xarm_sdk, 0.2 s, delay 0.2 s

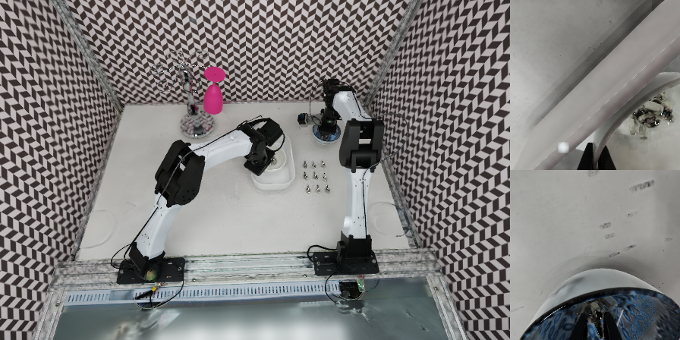R 514 -320 49, 17 -5 -98, 96 -22 17, 15. L 347 -58 55, 20 -18 -96, 73 -63 27, 6. Camera -184 -2 891, 53 -3 -85, -4 -100 1
right.set_servo_cartesian([513.8, -320.1, 49.5, 170.0, 0.5, 76.9])
right.set_gripper_position(143)
left.set_servo_cartesian([347.3, -57.5, 55.1, 164.5, 0.3, 49.0])
left.set_gripper_position(52)

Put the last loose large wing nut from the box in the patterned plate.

right.set_servo_cartesian([514.9, -319.4, 62.0, 169.1, 0.4, 77.0])
right.set_gripper_position(120)
left.set_servo_cartesian([347.7, -57.7, 54.6, 164.4, 0.2, 49.2])
left.set_gripper_position(0)
